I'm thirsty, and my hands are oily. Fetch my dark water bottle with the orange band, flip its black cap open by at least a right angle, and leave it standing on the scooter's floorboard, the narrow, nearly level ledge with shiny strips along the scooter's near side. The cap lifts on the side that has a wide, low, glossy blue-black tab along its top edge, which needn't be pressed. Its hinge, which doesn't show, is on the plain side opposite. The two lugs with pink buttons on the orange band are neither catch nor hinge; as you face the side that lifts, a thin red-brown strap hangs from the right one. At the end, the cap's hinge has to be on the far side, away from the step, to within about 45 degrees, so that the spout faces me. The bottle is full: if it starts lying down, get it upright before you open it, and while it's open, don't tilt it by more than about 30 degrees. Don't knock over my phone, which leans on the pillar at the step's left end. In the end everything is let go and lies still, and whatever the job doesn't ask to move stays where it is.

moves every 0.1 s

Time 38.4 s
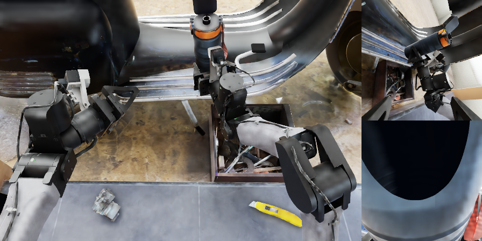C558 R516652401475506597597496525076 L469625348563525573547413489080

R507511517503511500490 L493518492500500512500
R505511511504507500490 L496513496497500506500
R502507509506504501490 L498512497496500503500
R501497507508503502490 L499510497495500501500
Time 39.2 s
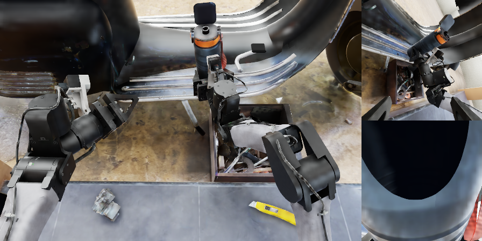C558 R518664404483510598598494517076 L467629346560531574557419489080

R501496504508501502490
R501497503507501502490
R501500503506501502490
R501500503505501502490
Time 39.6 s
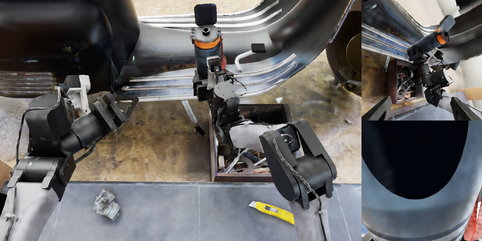C558 R518664404484507598598495517076 L467629346560531574557419489080

R501500502505501501490
R501500502504501501490
R501500502504501501490
R501500502504501501490
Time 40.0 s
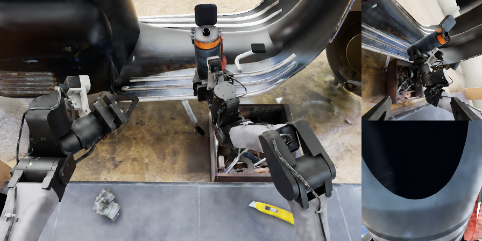C558 R518664404484506598598495517076 L467630346560532574557418489080

R502500502504501501490
R502500502
hold
hold
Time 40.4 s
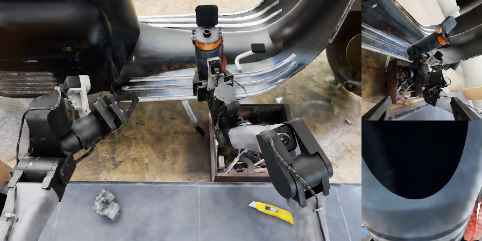C558 R518664405484503599599496516076 L467630346560532574557418489080

hold
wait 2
R501501501
R502503502500501502490
R503504502501500503490
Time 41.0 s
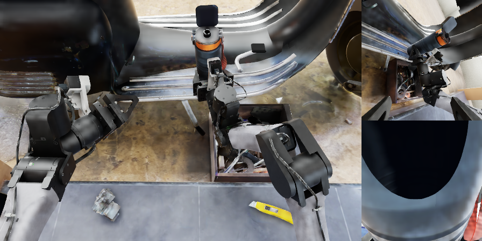C558 R518664405484502599599495516076 L467630346560532574557418489080

R503505502501500504490
R502505502500500504490
R500505501499500503490
R500505501498500502490
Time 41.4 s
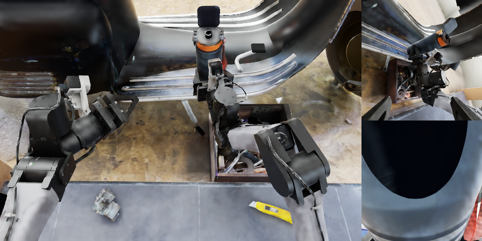C558 R518664405484499599599497515076 L467630346560532574557418489080

R500505501
R501505501
R500505501
R500505501
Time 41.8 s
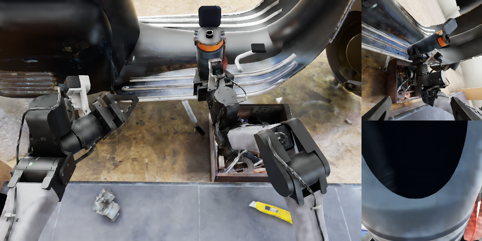C558 R519664405485499599599498515076 L467629346560532574557418489080

R499504501
R499504501
R498504500
R498504500
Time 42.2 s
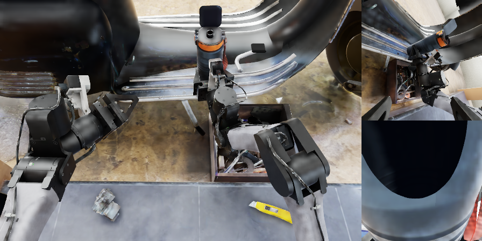C558 R518664405485499599599499515076 L467629346560531574557418489080

R499504500
R499504500
R499504500498499499518
R499504500499499499518
R500504500499499499516
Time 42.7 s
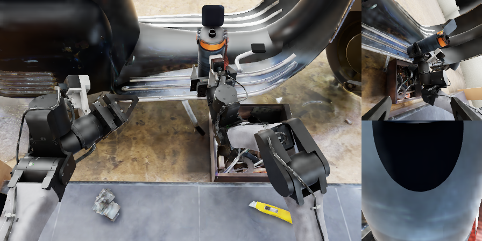C558 R518658406485493599599501515091 L467629346560531574557418489080

R500520497494499497500
R500531497490499496500
R500531497490499495500
R502530487490499495500
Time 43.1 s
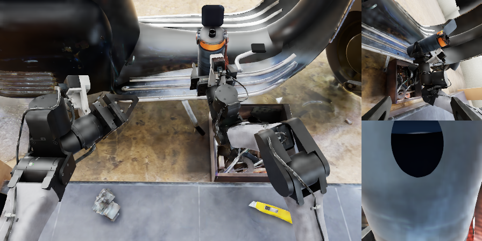C558 R518659405485493599599501515091 L467629346560531574557418489080

R503526477491499496500
R505510467492500497500
R505484463496500499500
R505465461498501501500
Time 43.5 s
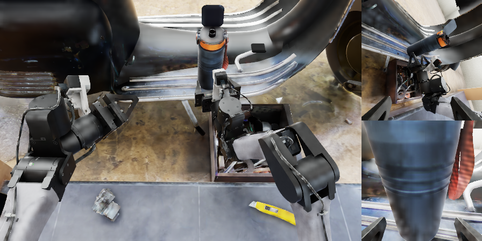C558 R521666396484504599599498516091 L467629346560531574557418489080

R502464463498500501500
R502477471496501500500
R505483467491502498500
R508484459487503497500
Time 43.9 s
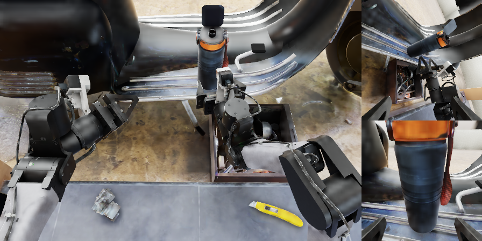C558 R522655385482506598598499518091 L467629346560531574557418489080

R507488466489503497500
R505492481493503499500
R505508494494504498500
R504522498492504497500
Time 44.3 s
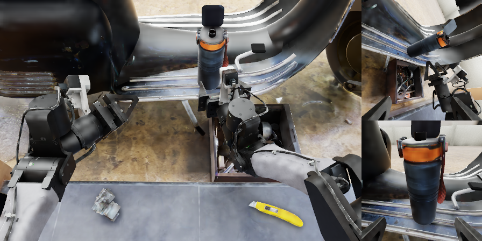C558 R522648379481508598598501519091 L467629346560531574557418489080

R504518498494503497500
R503515498495503497500
R502512498496502498500
R501508499497502499500
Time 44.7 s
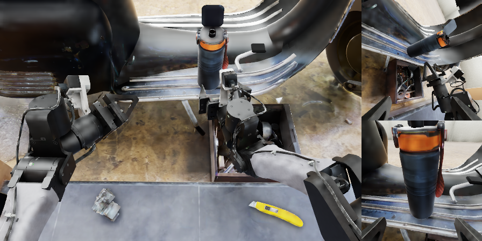C558 R523651378484513598599499516091 L467629346560531574557418489080

R500505500
R500502500
hold
hold
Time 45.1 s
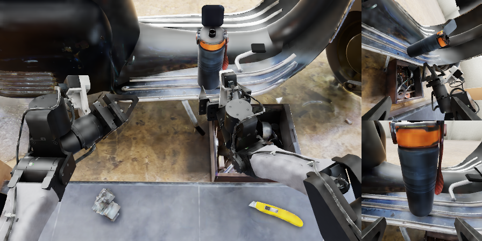C558 R523652378485514598599499515091 L467629346560531574557418489080

hold
hold
hold
hold
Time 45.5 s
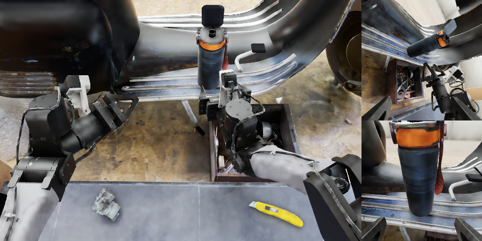C558 R523652378485514598599499515091 L467629346560531574557418489080

hold
hold
hold
hold
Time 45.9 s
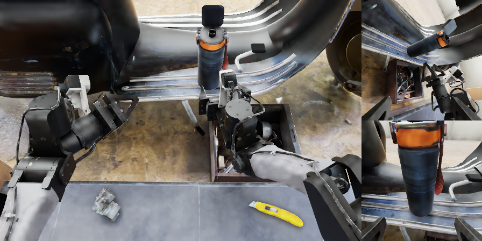C558 R523652378485514598599499515091 L467629346560531574557418489080

hold
hold
hold
hold
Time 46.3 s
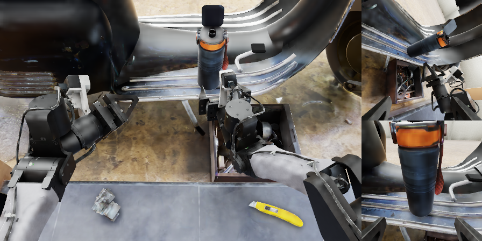C558 R523652378485514598599499515091 L467629346560531574557418489080

done
